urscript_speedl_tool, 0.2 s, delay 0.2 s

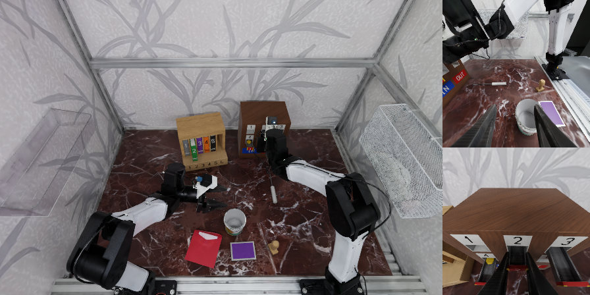R 187 706 659, -3 33 94, 100 0 3, 27. L 7 717 377, 98 19 1, 1 0 -100, 57. Camera 889, 0 77 64, 100 0 0

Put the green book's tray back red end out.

speedl(in_tool([-0.006, -0.003, -0.003, 0.01, -0.02, 0.04]), a=5) # right
rq_move(119) # right
speedl(in_tool([0.000, 0.000, 0.000, 0.00, 0.00, 0.00]), a=5) # left
rq_move(100) # left
